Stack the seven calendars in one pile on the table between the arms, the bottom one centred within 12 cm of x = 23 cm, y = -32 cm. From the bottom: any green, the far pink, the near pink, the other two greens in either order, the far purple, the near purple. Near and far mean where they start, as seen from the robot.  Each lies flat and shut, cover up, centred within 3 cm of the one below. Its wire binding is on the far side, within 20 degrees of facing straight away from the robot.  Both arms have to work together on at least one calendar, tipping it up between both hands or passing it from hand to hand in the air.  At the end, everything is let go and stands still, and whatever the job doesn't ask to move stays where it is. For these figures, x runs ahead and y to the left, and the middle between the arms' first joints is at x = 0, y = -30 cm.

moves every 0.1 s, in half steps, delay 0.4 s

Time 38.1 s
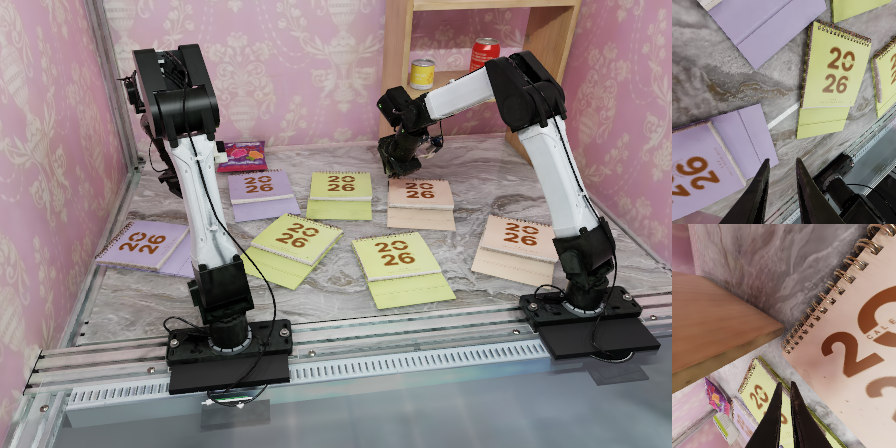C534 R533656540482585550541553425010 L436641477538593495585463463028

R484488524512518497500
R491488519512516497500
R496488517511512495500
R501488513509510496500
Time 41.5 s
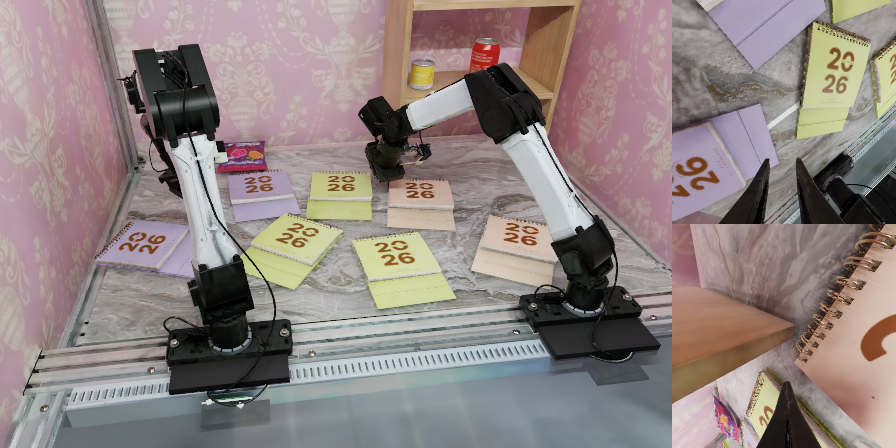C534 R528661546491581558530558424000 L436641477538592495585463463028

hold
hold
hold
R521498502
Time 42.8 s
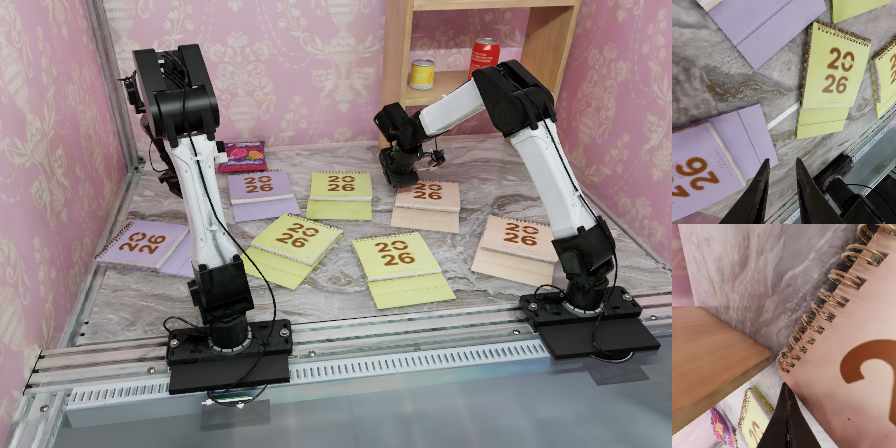C534 R538664545492581558529558423000 L436641477538592495585463463028

R599490487495506485500
R600492484495506483500
R600492480495506483500
R600492478494506481500
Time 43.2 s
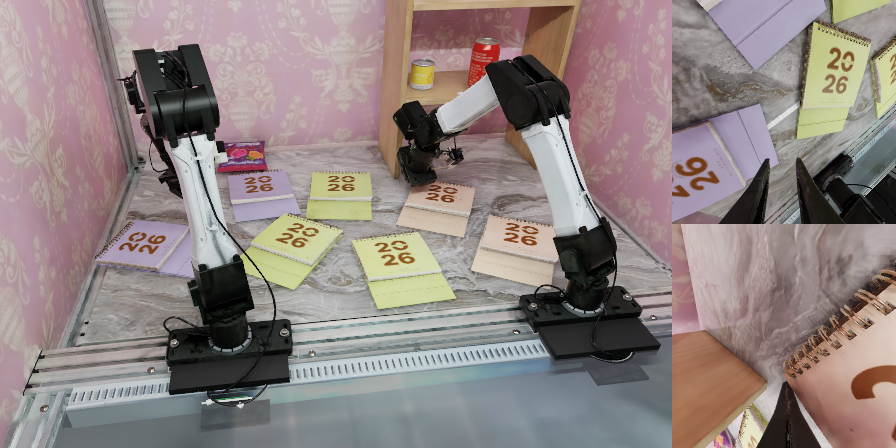C534 R549664545496581558528557423000 L436641477538592495585463463028

R592492477494506481500
R588496477493506484500
R567498479494504485500
R551500482492502486500
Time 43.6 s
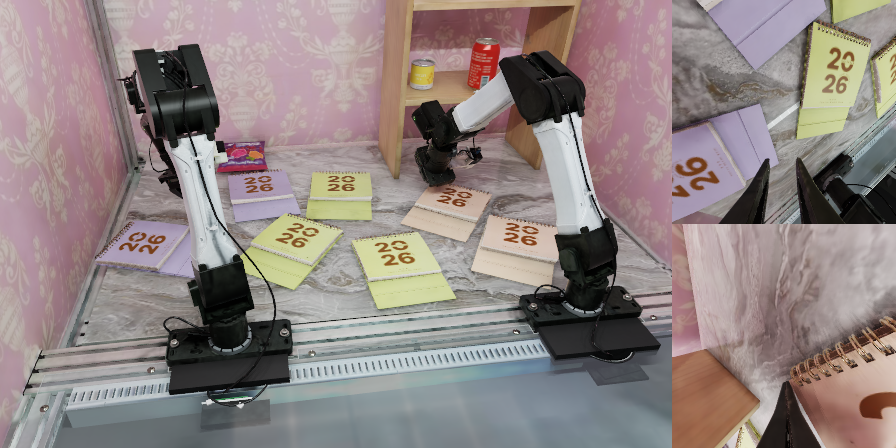C534 R561663544501581558528556422000 L436641477538592495585463463028

R516488482491502489500
R488476483491502489500
R490454482492502491500
R494436487494502492500
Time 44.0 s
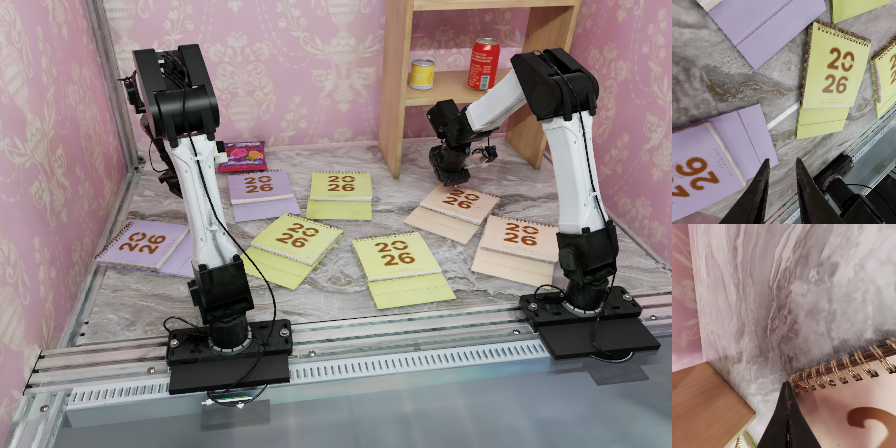C534 R569662543504581559528556422000 L436641477538592495585463463028

R502430495
R507422501
R511422504509494500514
R512426503514482502506
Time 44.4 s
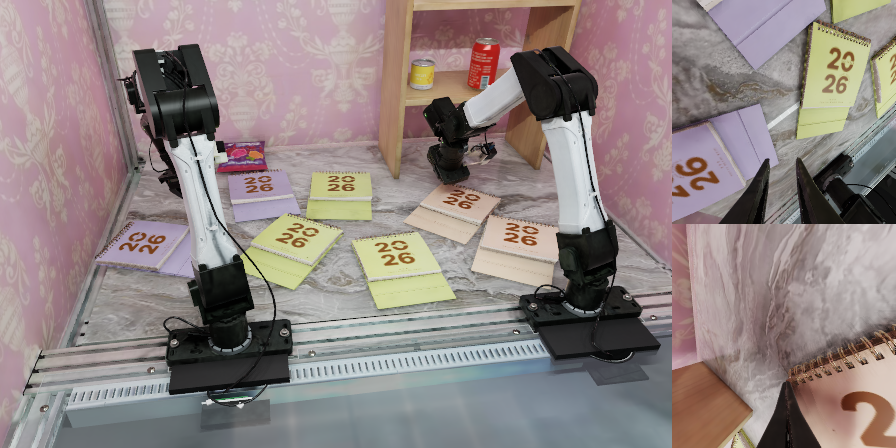C534 R568661541508583555530551419000 L436641477538592495585463463028

R518440501517468504500
R520456500519456503500
R520462506521450504505
R512460512524444505505
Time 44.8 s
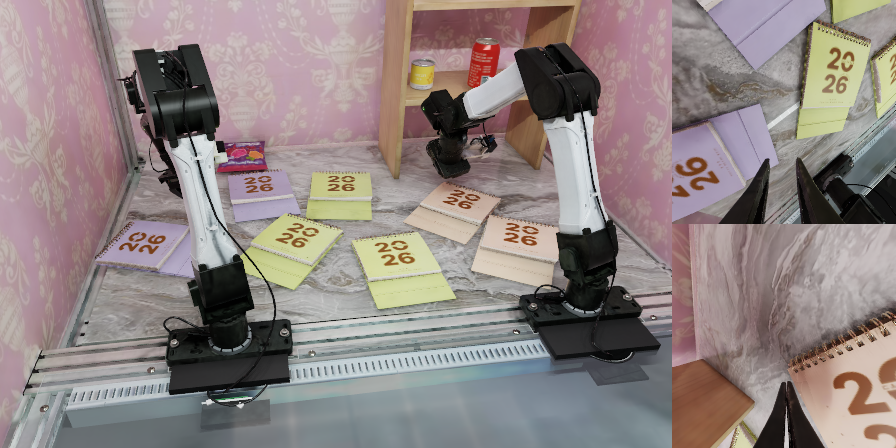C534 R568656540509584553532548419006 L436641477538592495585463463028

R505454515527440506506
R501450517529438507505
R500450515532438508500
R499452513532438508500
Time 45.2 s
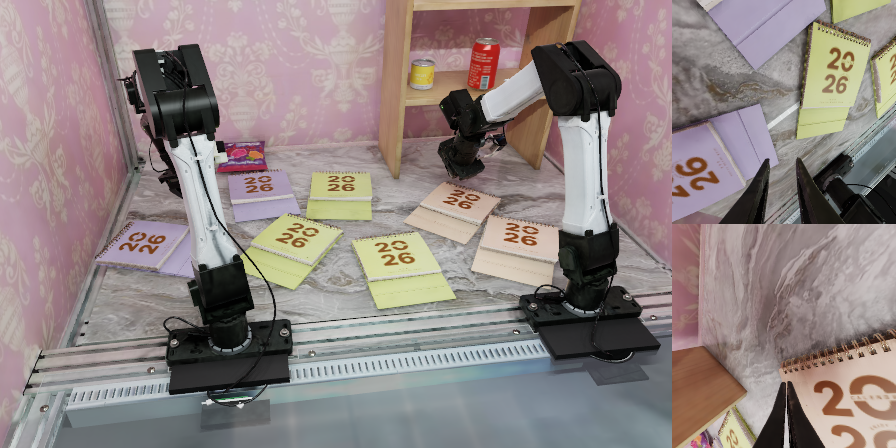C534 R573656536499583556545550426004 L436641477538592495585463463028

R499452512532436508500
R499450512534436507500
R498448510534436507506
R499448507533436505506
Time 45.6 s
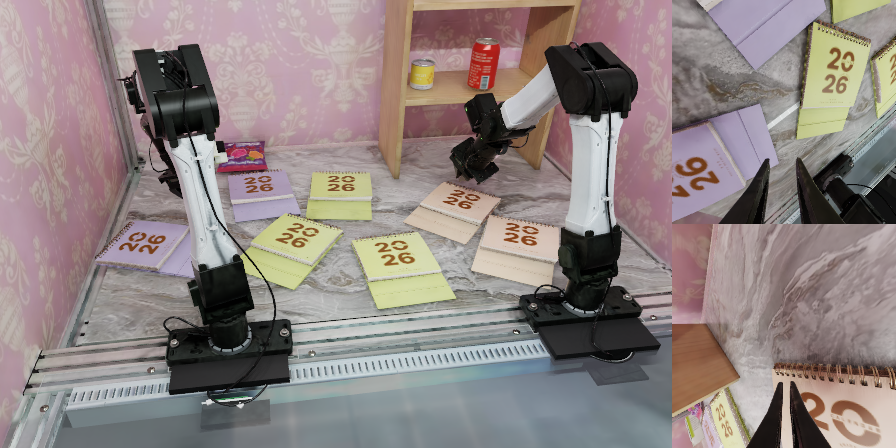C534 R577656536483580558560555442009 L436641477538592495585463463028

R498450505535434504506
R501456502533434505500
R501462497533434505500
R502468495529434507500
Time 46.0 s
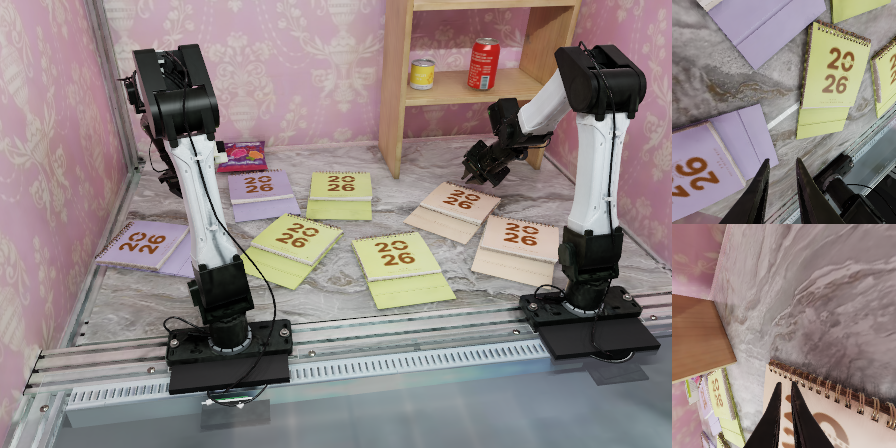C534 R580657535468576557569560459012 L436641477538592495585463463028

R502476495527434506505
R502474495527434506505
R503474492527434506505
R503476488527434506500
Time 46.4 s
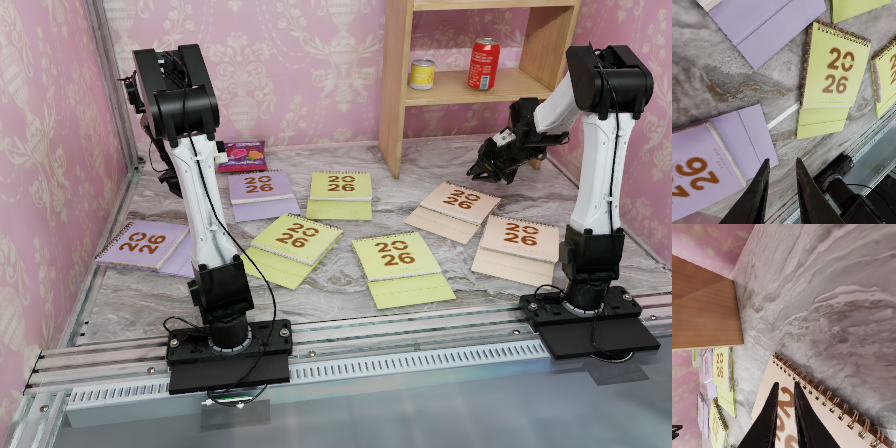C534 R583654535450568553575565488017 L436641477538592495585463463028

R504478485523436507500
R503480481521442508500
R500478480517452510500
R499478478516454511505
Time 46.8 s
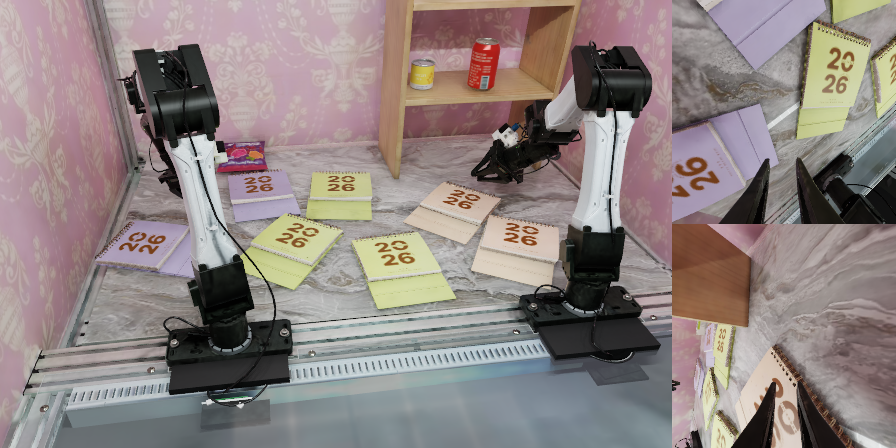C534 R586654535436564543574565514023 L436641477538592495585463463028

R502478479516454511505
R505478482516458511500
R506478480514462511500
R500476480509474511500
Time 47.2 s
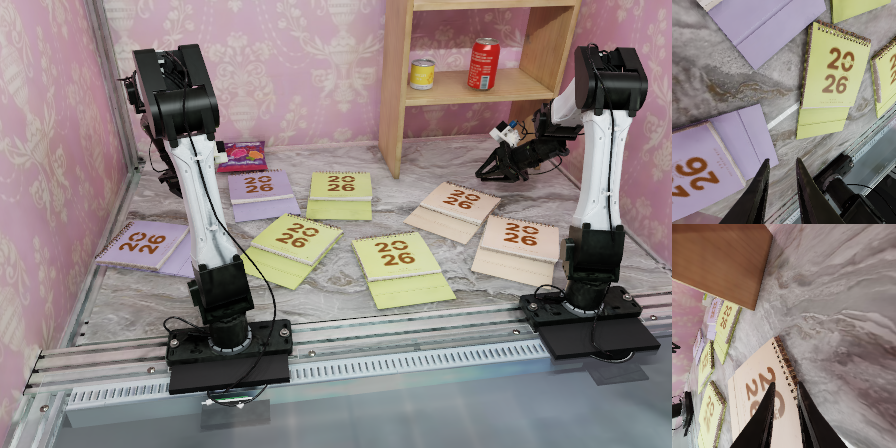C534 R588655534427561531568564536025 L436641477538592495585463463028

R495474485506482513500
R493474488506490513500
R494474496506494513500
R496474500504496514500
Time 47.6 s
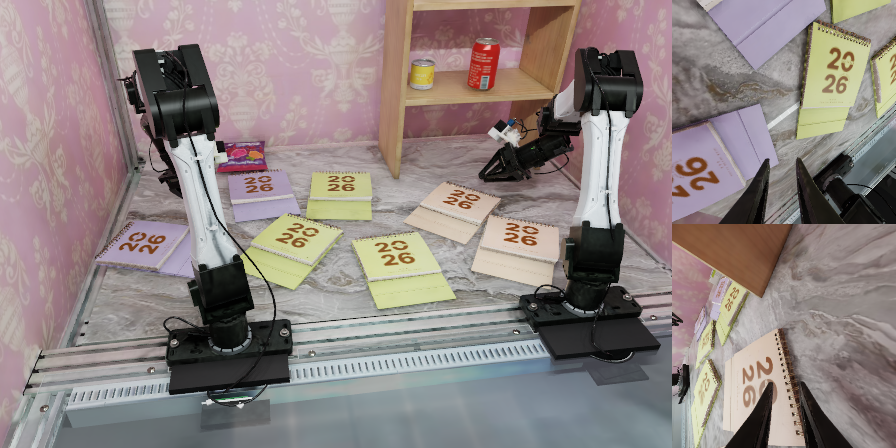C534 R589655533422560521561561551028 L436641477538592495585463463028

R496474500503498512500
R496478502502498510500
R499484503503500507500
R499490503
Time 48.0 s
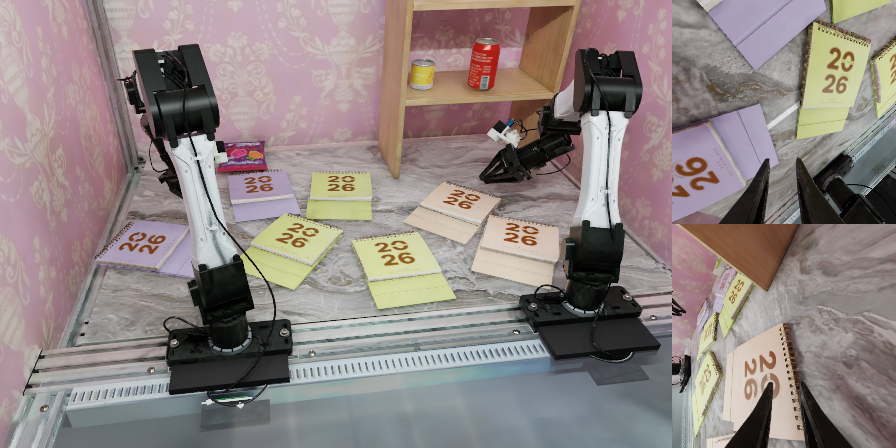C534 R589655532421559517558561555028 L436641477538592495585463463028

R501494502
hold
hold
hold
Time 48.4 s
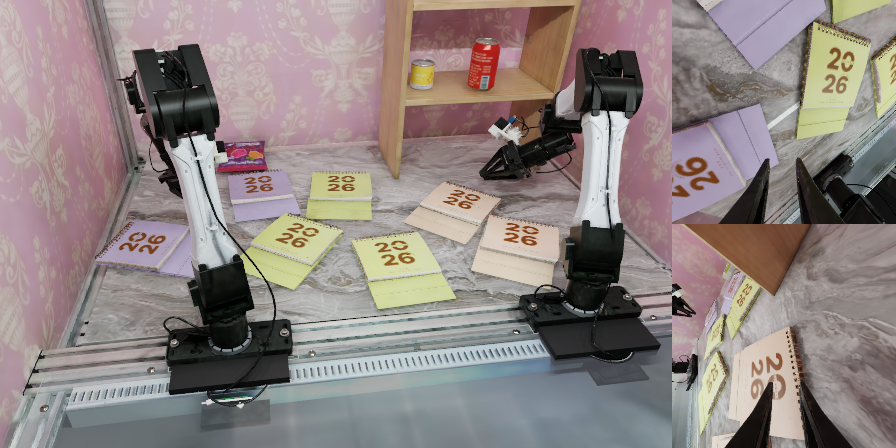C534 R589652532418555517554563556028 L436641477538592495585463463028

R491494504499490498500
R484490507499482498500
R482492508499482498500
R479506496496480500500
R472514486491478500500
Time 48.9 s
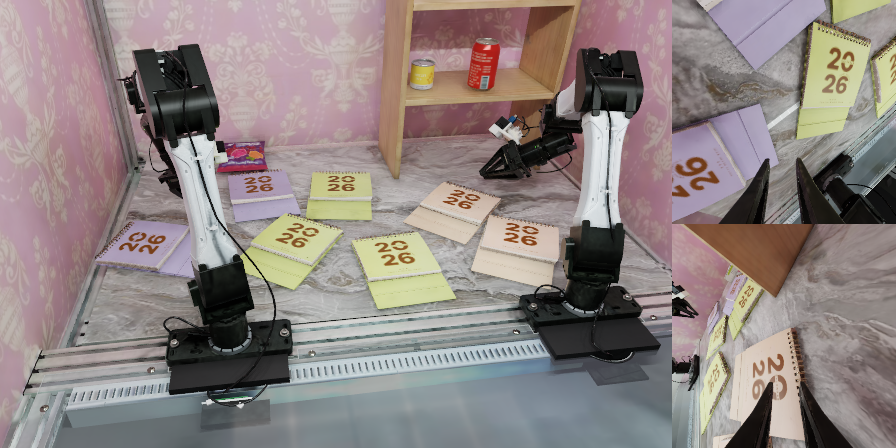C534 R589652532418554517553563556028 L436641477538592495585463463028

R471516489491478500500
R475514487494482501500
R480516485494488501500
R486522484494492501500
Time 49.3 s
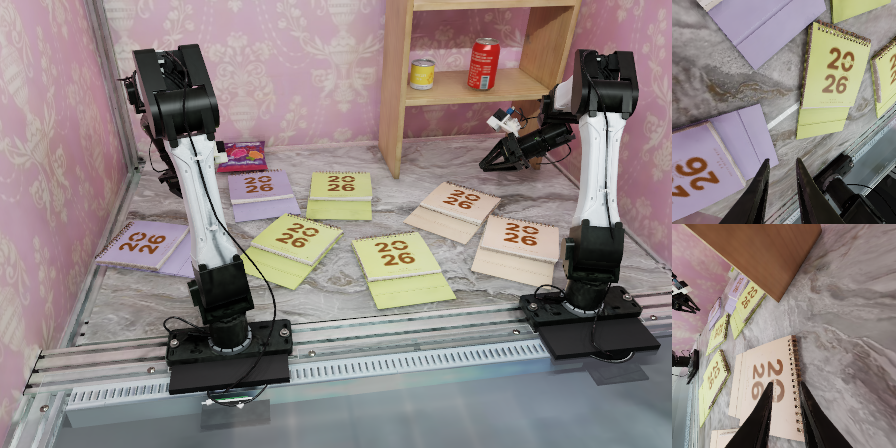C534 R588649536417554513550561561028 L436641477538592495585463463028

R488524488496494500500
R489520490496496500500
R490516491496496500500
R490514491496496500500
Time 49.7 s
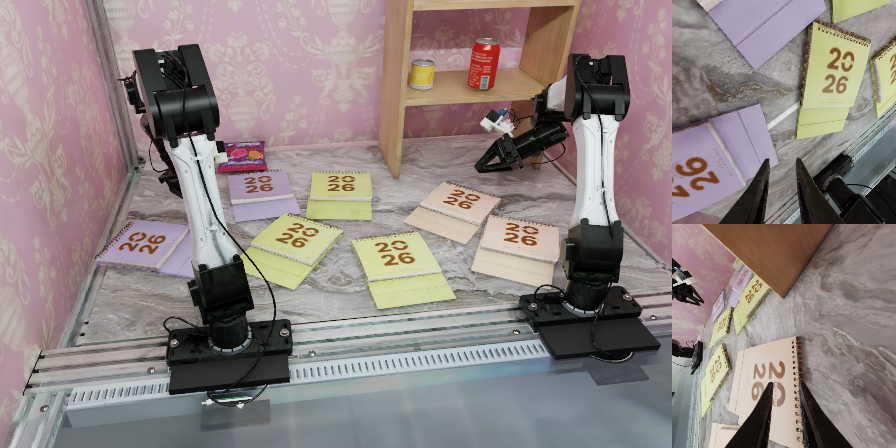C534 R586650535416554507545562564028 L436641477538592495585463463028

R490514491496496500500
R490514491495496498500
R490512491495498498500
R490512491
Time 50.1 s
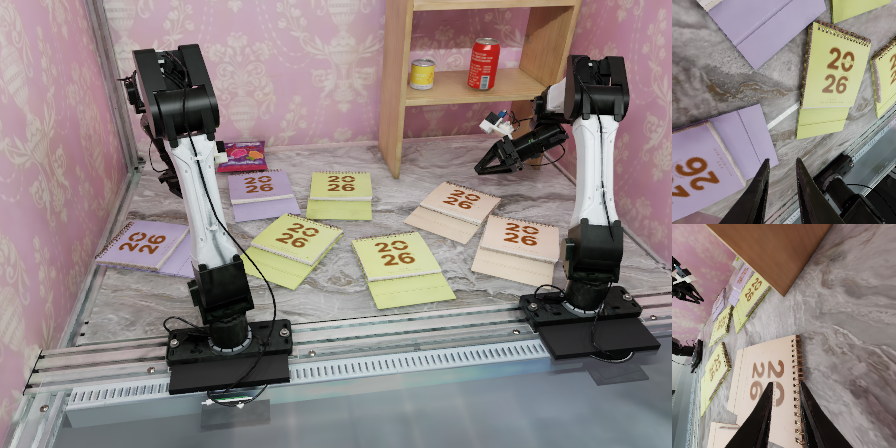C534 R586651535416554506545562565028 L436641477538592495585463463028

R495508493
R499508494
R502508495
R502508495
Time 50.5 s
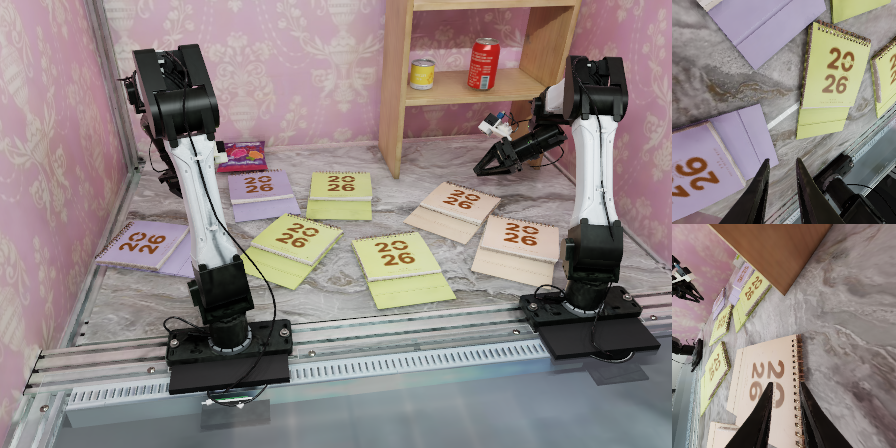C534 R585652535416554505544562565028 L436641477538592495585463463028

R503506497
R503504501
hold
hold
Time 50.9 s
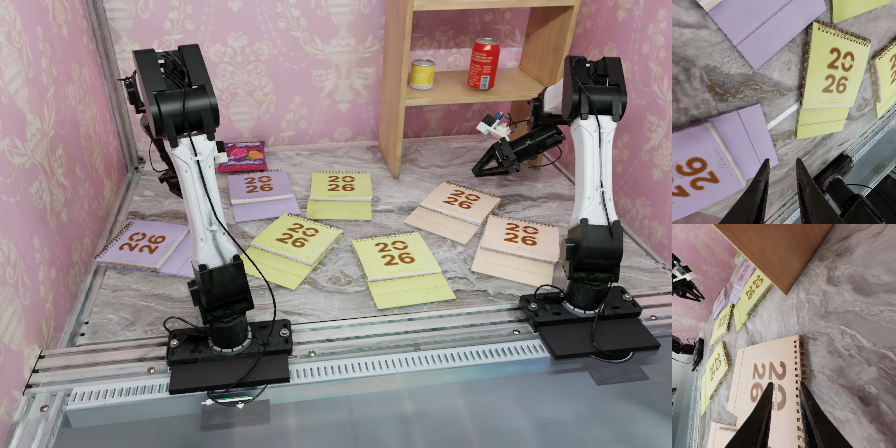C534 R584652534416554504543563565028 L436641477538592495585463463028

hold
hold
R498520501
R497538499501498502500
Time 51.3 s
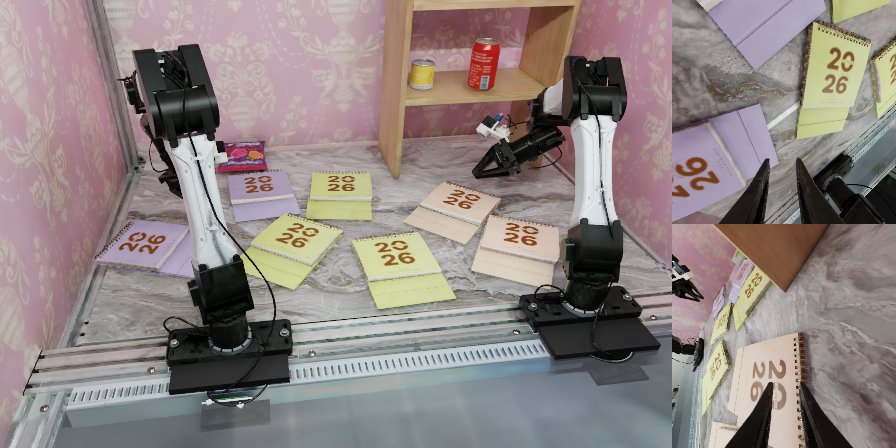C534 R584653534416555504544563564028 L436641477538592495585463463028

R497548497
R497548499
R498536501504498498500
R497526503505498498500
R496520502506498493500
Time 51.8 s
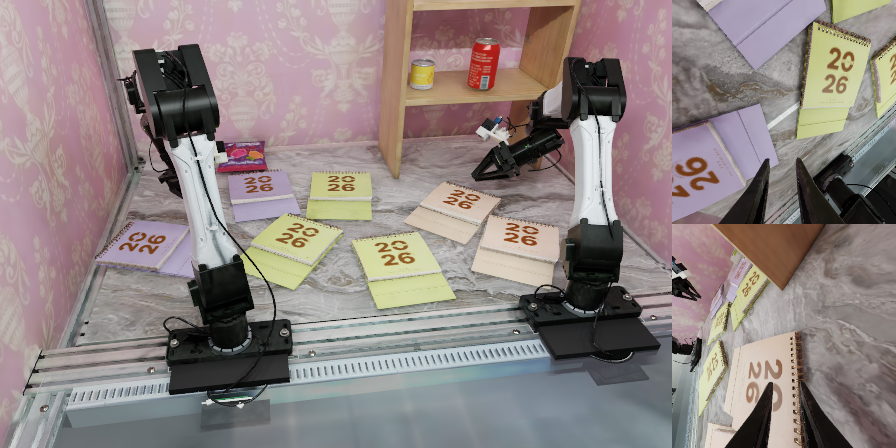C534 R584656534416555504544563563028 L436641477538592495585463463028

R495522498503498492500
R492524492502498490500
R491528489501498488500
R492530486500498485500
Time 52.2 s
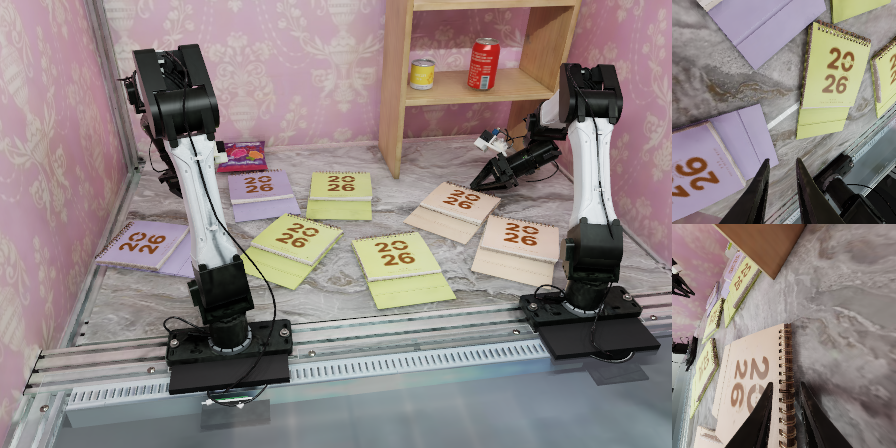C534 R584662533417555503544564563028 L436641477538592495585463463028

R491532484497496484500
R494532485497496484500
R495532485495496485500
R499532483495496485492
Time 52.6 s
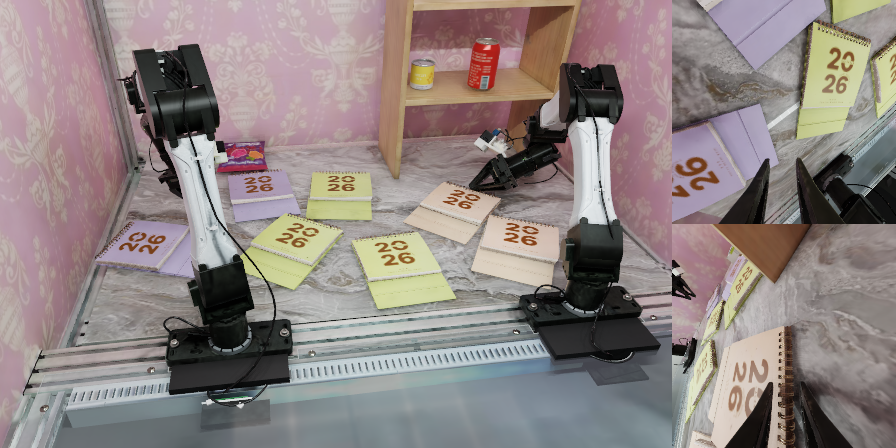C534 R584662534416553505544563564028 L436641477538592495585463463028

R499532483494496485492
R499530483494496485500
R499528483492496486500
R499526483492496486500
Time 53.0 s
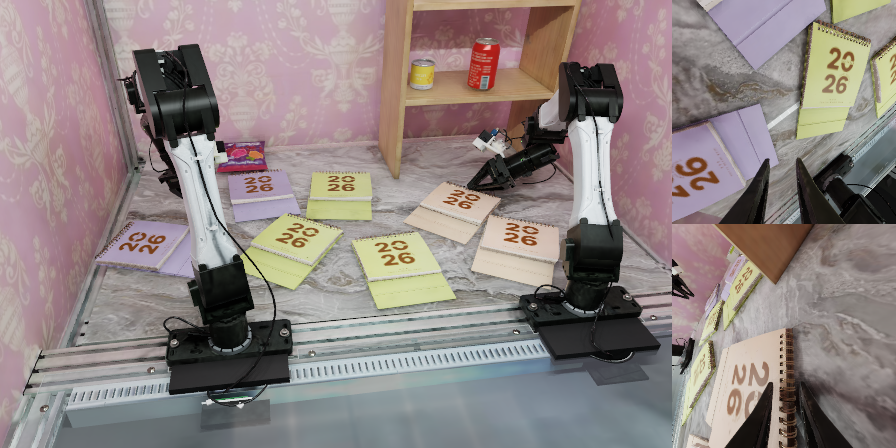C534 R583662534416554506544562565027 L436641477538592495585463463028

R501526482492498486500
R501526482492498486480
R501526482492496486480
R502524484494496487486
R502524484494496487486
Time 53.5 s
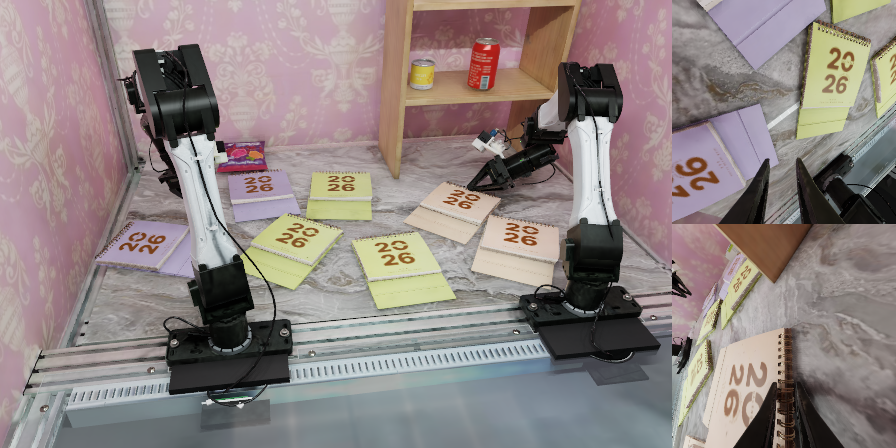C534 R583663534416554506544561566020 L436641477538592495585463463028

R502524484493496488486
R502524484493496488490
R502524484493496488490
R503512488494496492490
R506498493494496496490
R509488496494496501490
R510480498495496502490
R510482498496498506490
R510484498496500506490
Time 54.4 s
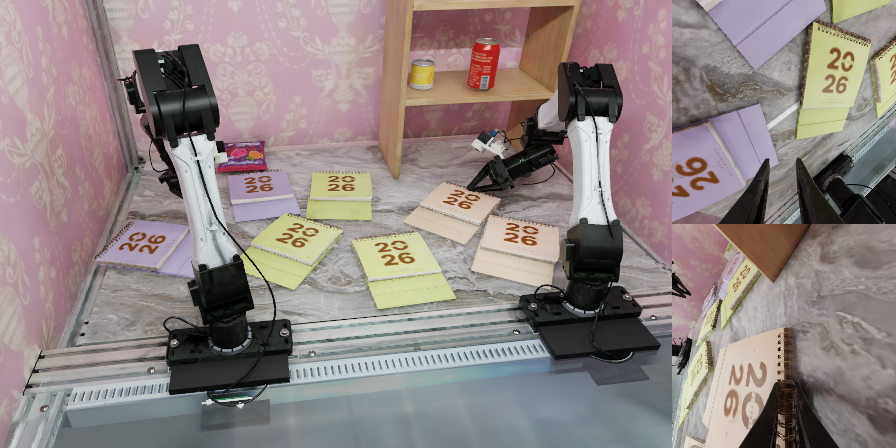C534 R583663534416555506545561565016 L436641477538592495585463463028

R508486499498500505490
R506486499498502505490
R507486501499502507490
R509486500499502507490
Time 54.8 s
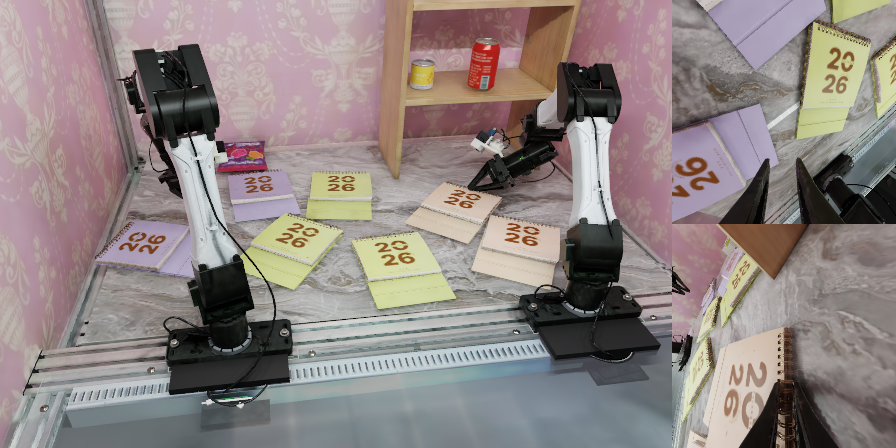C534 R583663534418556504545561565016 L436641477538592495585463463028

R504486500499500507490
R503486501499502507490
R503486503499502507490
R502486504501502506490
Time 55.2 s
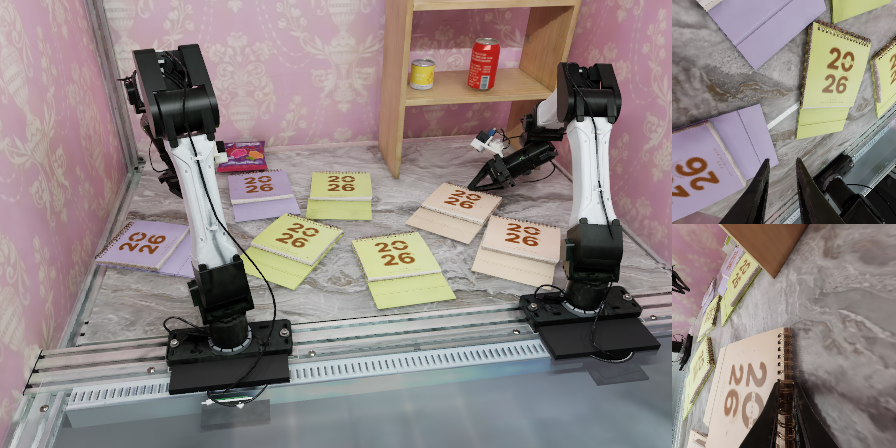C534 R583663533418557503545561565016 L436641477538592495585463463028

R501488506502502505490
R498488510504502505490
R496488511504502505490
R496488511504502505490
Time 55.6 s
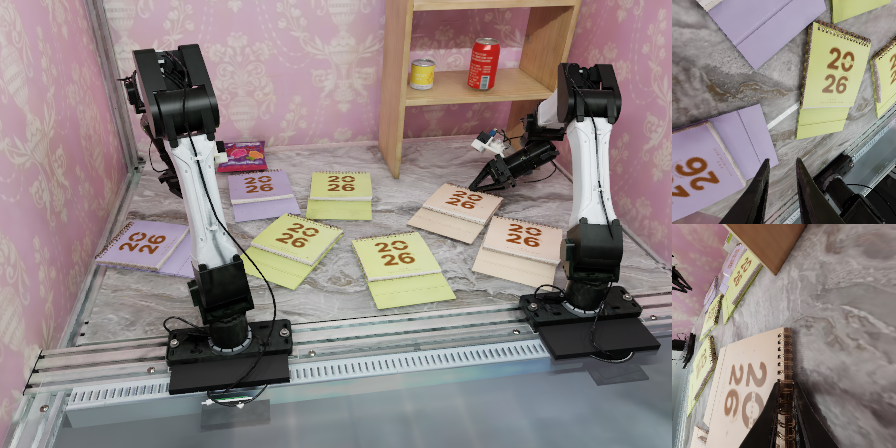C534 R583663532417556501544563564016 L436641477538592495585463463028

R496488511504502505490
R497460508506504504490
R501434506503506503490
R510408493505520502490
R519382483504532500490
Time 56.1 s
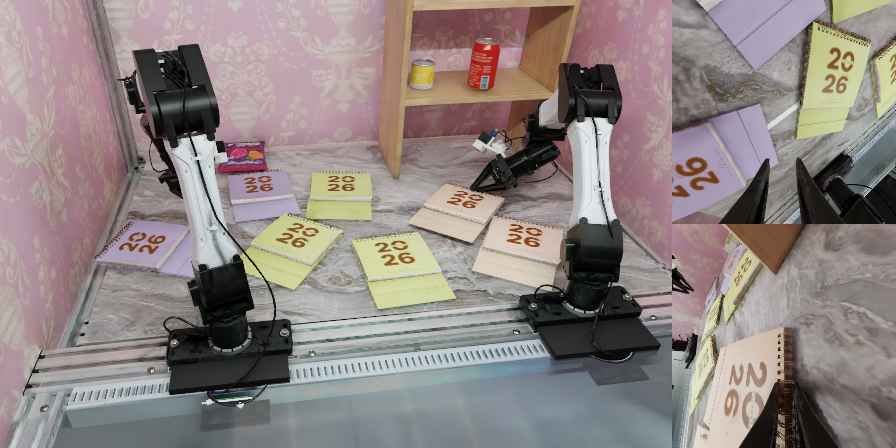C534 R584662532417556501544564564016 L436641477538592495585463463028

R494394466507522501490
R465422461507506501490
R445462459505492502490
R428488446501480502490
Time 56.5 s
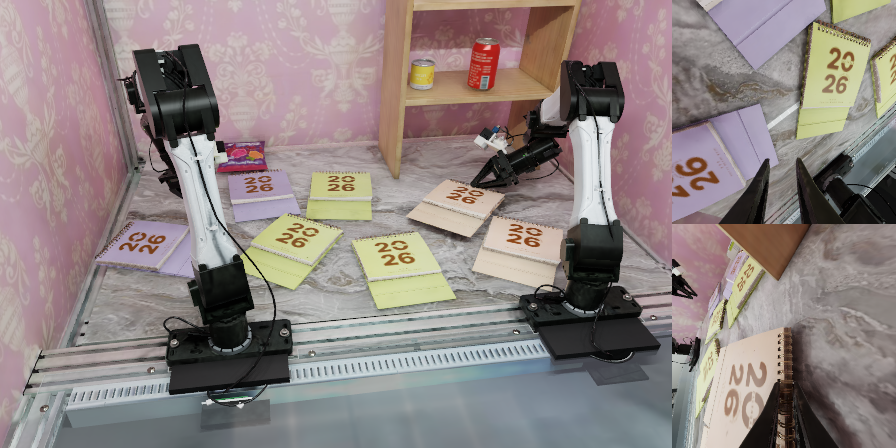C534 R584658531417555504546565561016 L436641477538592495585463463028

R422490442503474501490
R425480443505472502490
R424474442507470501490
R424474437507468501490
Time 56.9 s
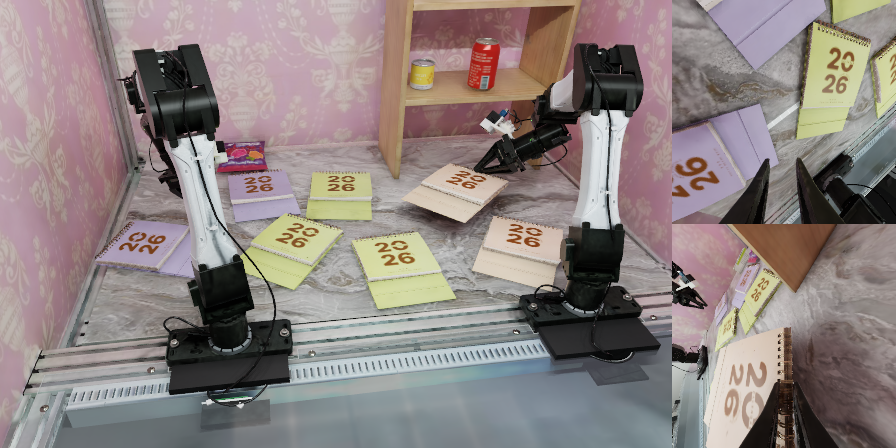C534 R581647525417555509549564560016 L436641477538592495585463463028

R426478436507468501490
R427480434507468501490
R427480434505468502490
R430480435505468502490
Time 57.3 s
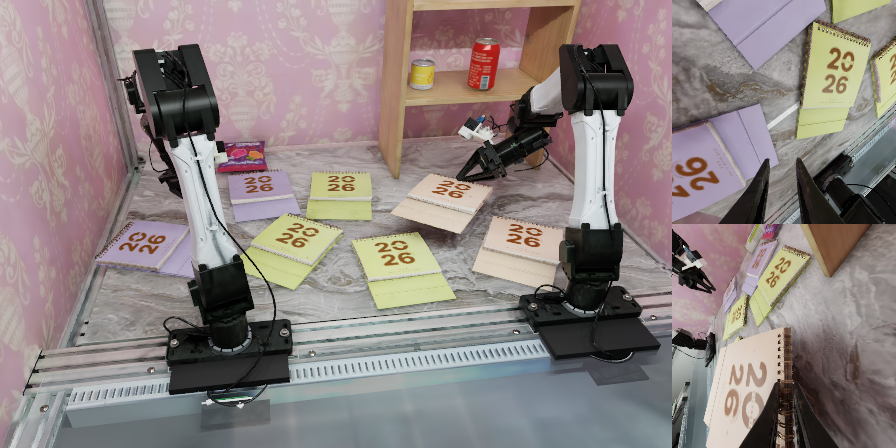C534 R569648518417555496540565565016 L436641477538592495585463463028

R429480433506468504490
R427480434506468504490
R431480437506468504490
R431480437505468502490
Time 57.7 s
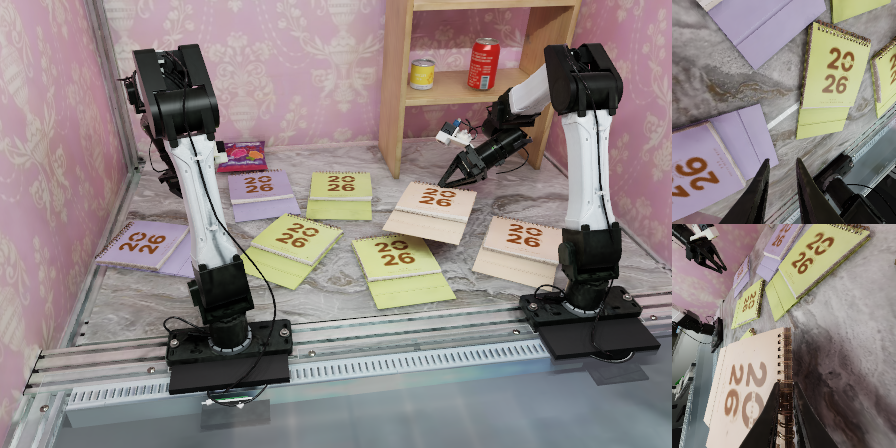C534 R558647509418555483528565571016 L436641477538592495585463463028

R430478439503468503490
R432480445506470504490
R432484445503470503490
R432492440501470502490
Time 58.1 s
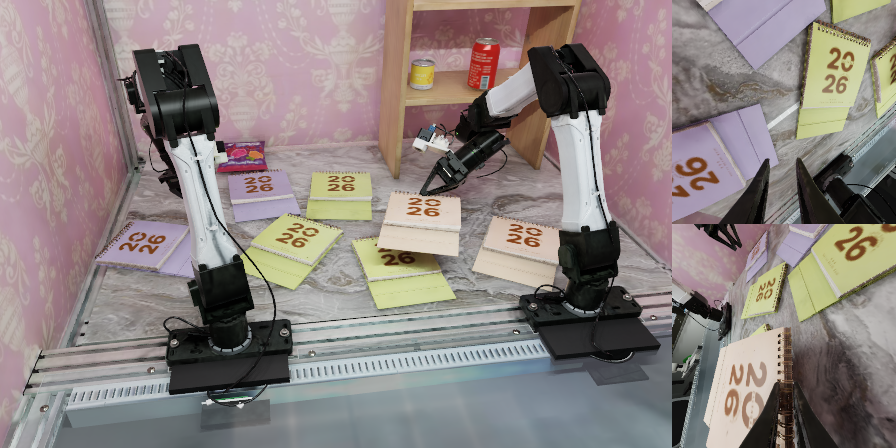C534 R546647499422555469515564575016 L436641477538592495585463463028

R450496456500476500490
R459500461498480501490
R464500463498482501490
R475514472498486501490
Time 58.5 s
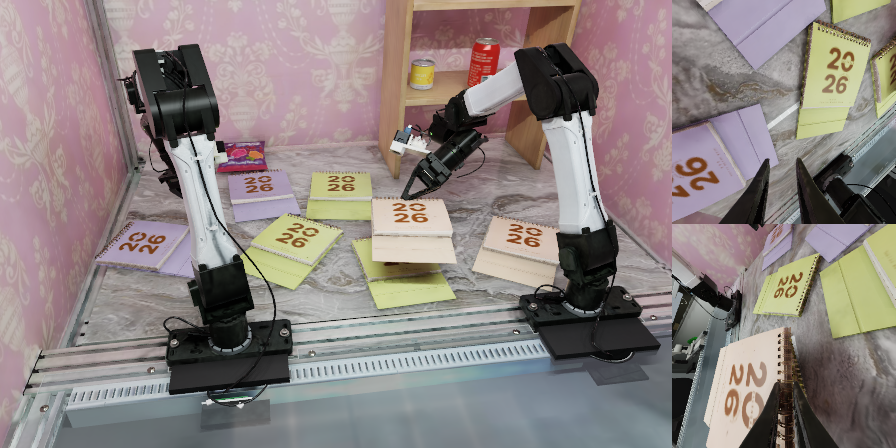C534 R535645491427555458502563578016 L436641477538592495585463463028

R482526479498490501490
R492536486498494501490
R497540493
R497540493503498503490
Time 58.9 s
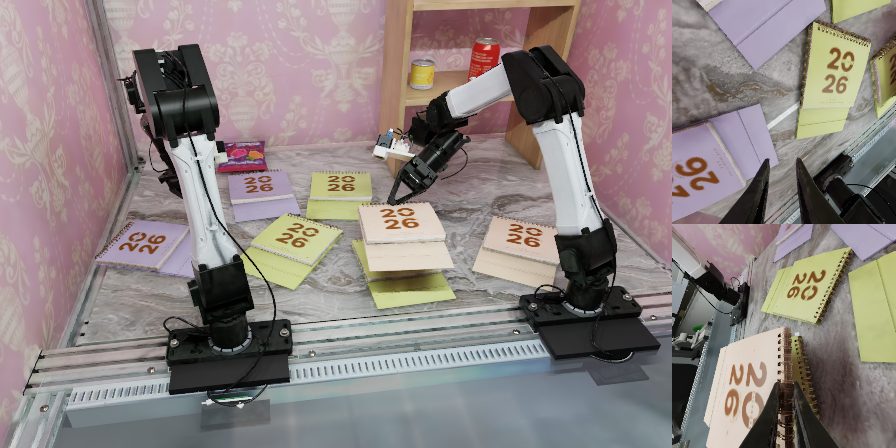C534 R528645486432554452495563578016 L436641477538592495585463463028

R498542490505498502490
R498540490
R497540493
R497538493504496500490
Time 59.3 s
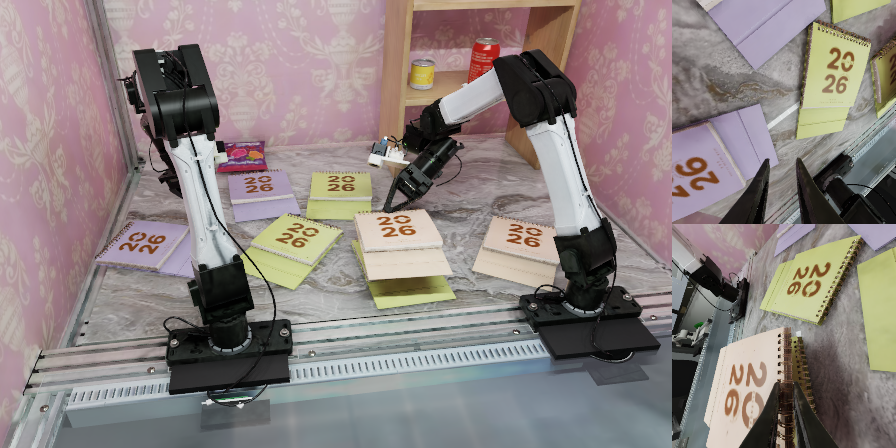C534 R526649485433554449493563577016 L436641477538592495585463463028

R498536490
R500530489
R501526487
R501522487
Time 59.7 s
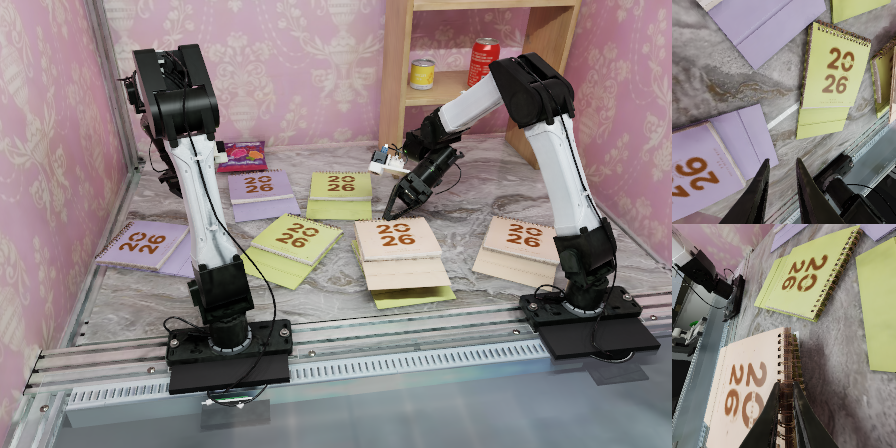C534 R526654485433554450492562578016 L436641477538592495585463463028

R501520487
R501518487502498499514
R502516486501498497507
R502514486501498497505
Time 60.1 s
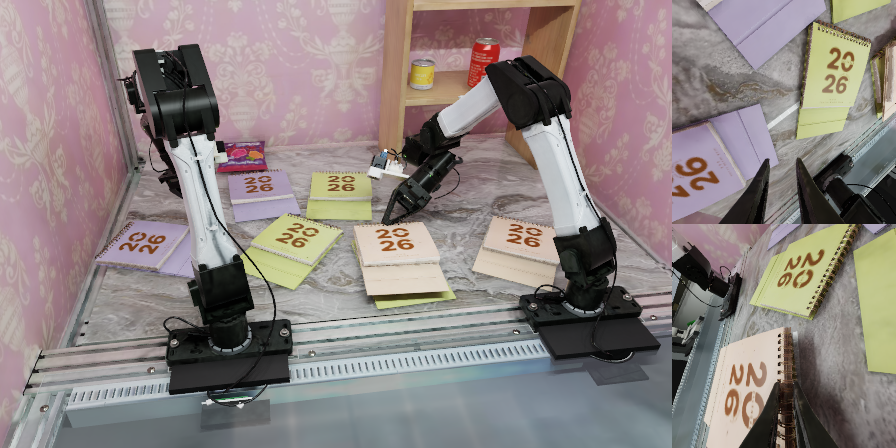C534 R526657485432554450491561579016 L436641477538592495585463463028

R502514490
R500512491
R501508493
R501506497
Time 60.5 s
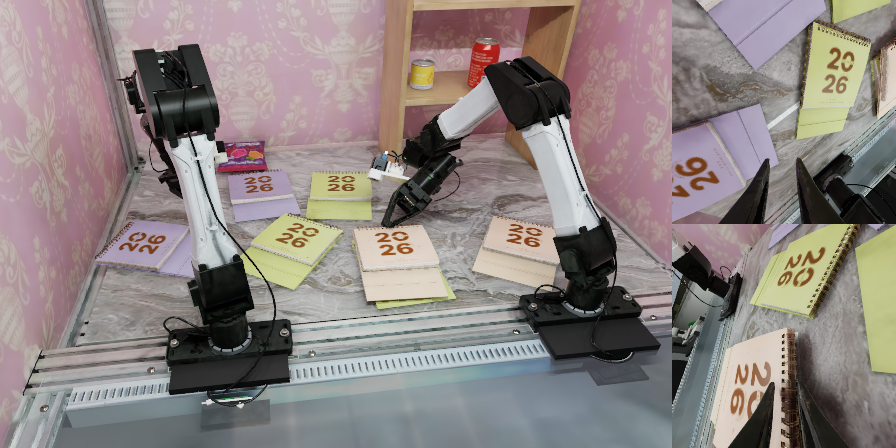C534 R526657485432554450491561578024 L436641477538592495585463463028

R503502501503498497507
R503498501503500497507
R509484505503500497505
R513468510
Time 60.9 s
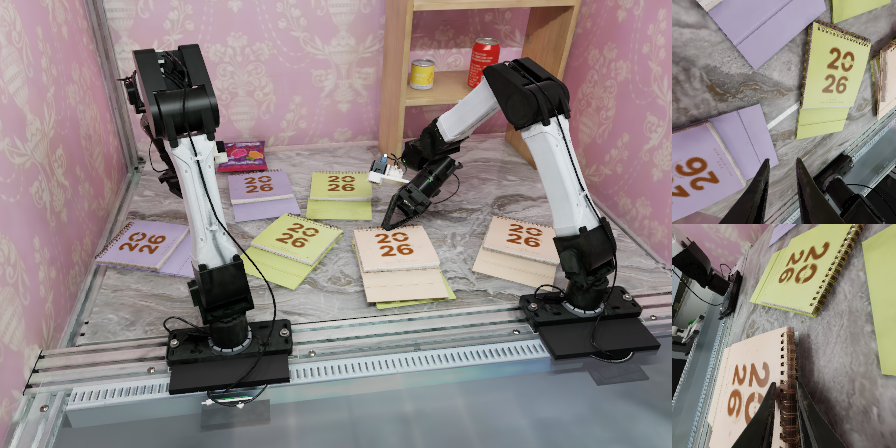C534 R526659484432554450490561578022 L436641477538592495585463463028

R514450511
R512430517
R508436518507500506500
R507448516507500506500
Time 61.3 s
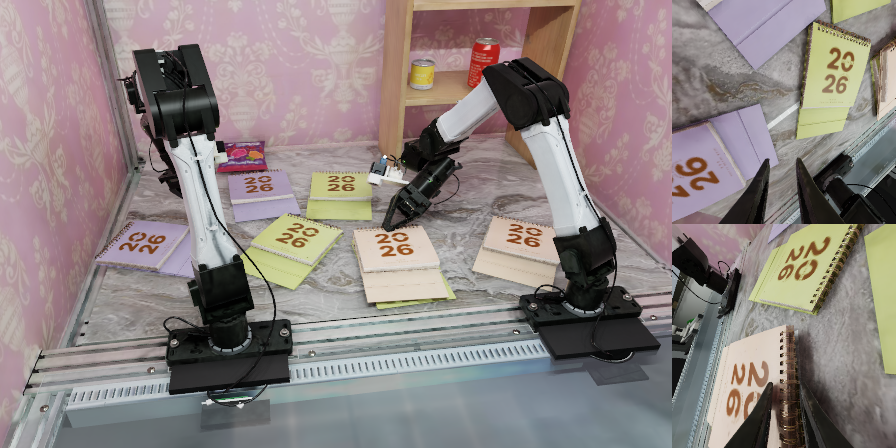C534 R526659483433555449491562578029 L436641477538592495585463463028

R506466513506500504500
R503474512504500505500
R502476514507500506500
R500476515507500506500
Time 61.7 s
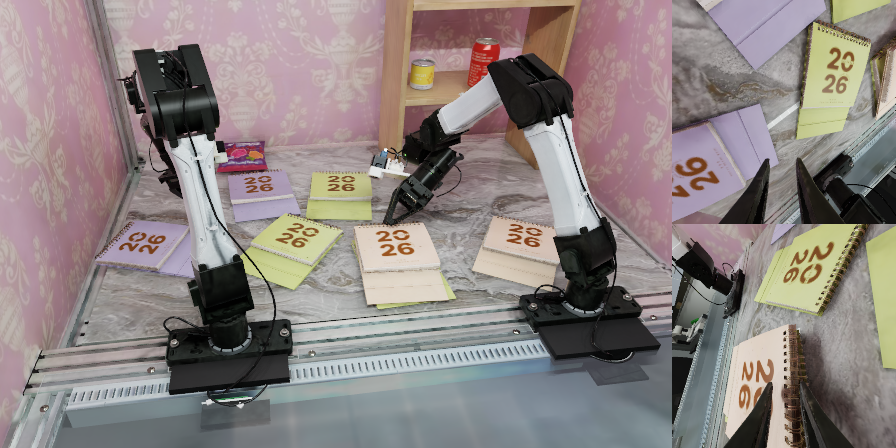C534 R527654483435555448492563578029 L436641477538592495585463463028

R499478513507500506500
R500482509506500504500
R500490504
hold
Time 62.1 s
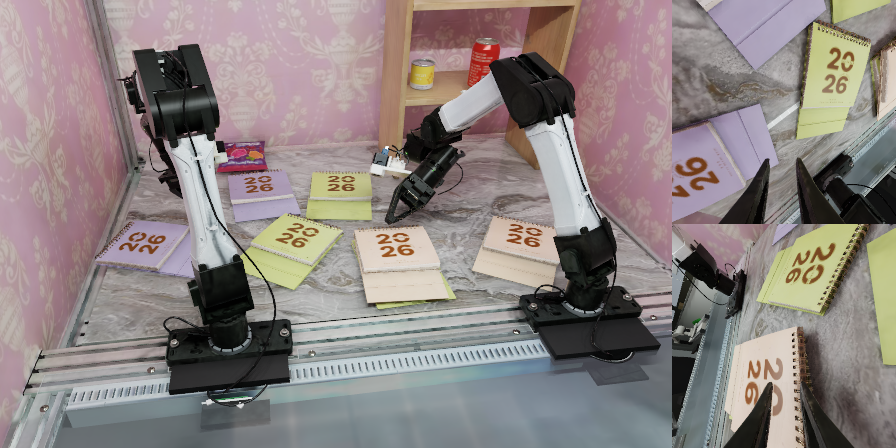C534 R528653483435555448492563577029 L436641477538592495585463463028

hold
hold
hold
R529496507499504498500
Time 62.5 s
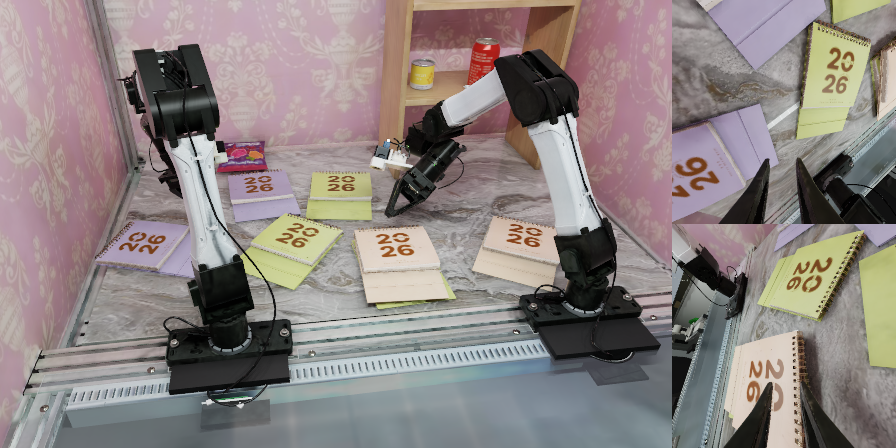C534 R528650485434556450491560579029 L436641477538592495585463463028

R558490512499508498500
R555492511499508498500
R566494506500508496500
R572500499499506494500
R583502496498508490500
R592506501498510490500
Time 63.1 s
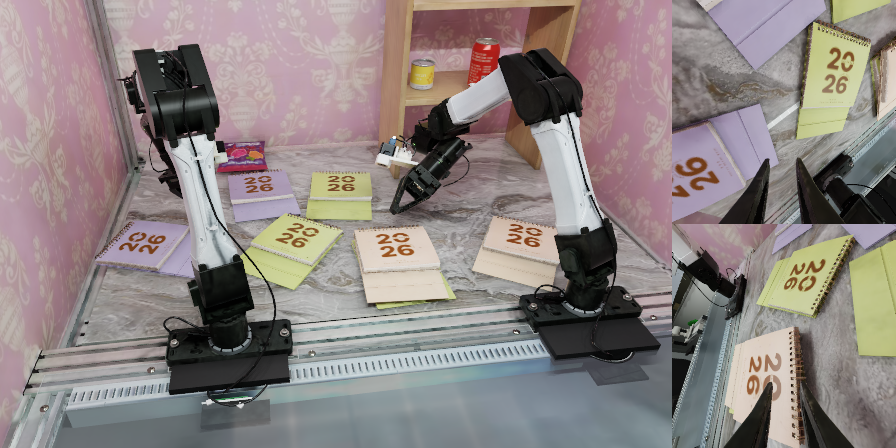C534 R532649487432555452493560580029 L436641477538592495585463463028

R595510502498510490500
R591514499498508490500
R592518496496506491500
R592516495496506491500
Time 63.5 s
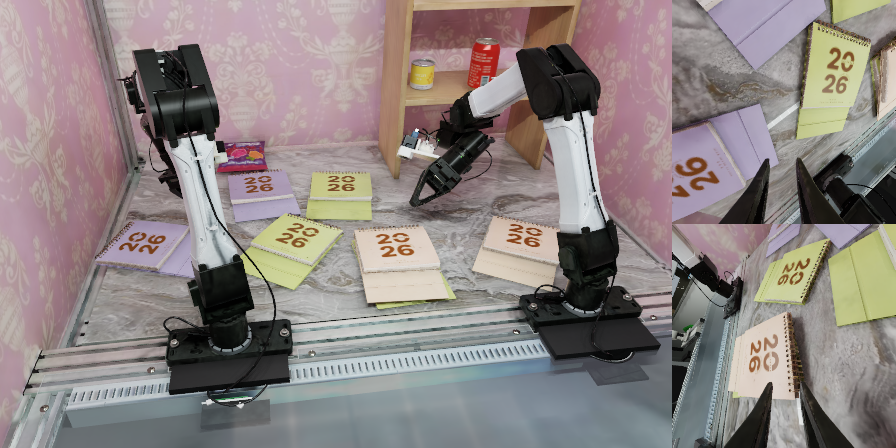C534 R543647491429557458499559581029 L436641477538592495585463463028

R592516495496506491500
R591516493496506491500
R588516492494506492500
R587516490494506492500
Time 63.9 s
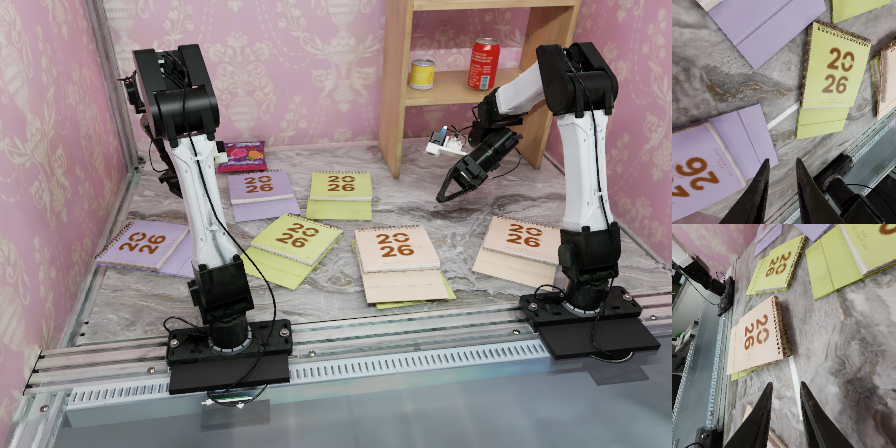C534 R558647495427559465507558581029 L436641477538592495585463463028

R586518493492506492500
R586520493492506492500
R581520495492506492500
R575522496490504493500
